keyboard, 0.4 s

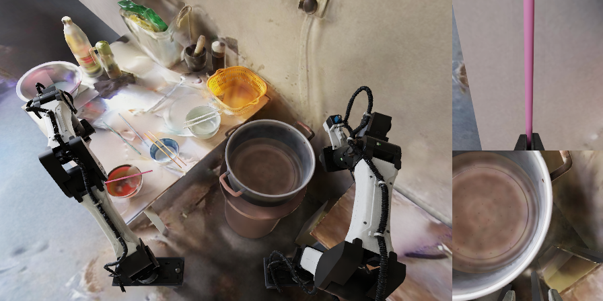R 310 658 378, -10 87 49, 98 0 20, 24. L -490 785 490, -11 99 5, 70 4 71, 4. Camera 877, 2 86 52, 100 -2 0

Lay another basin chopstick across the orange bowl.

L> d19 r2 s18 k1 e16 x4
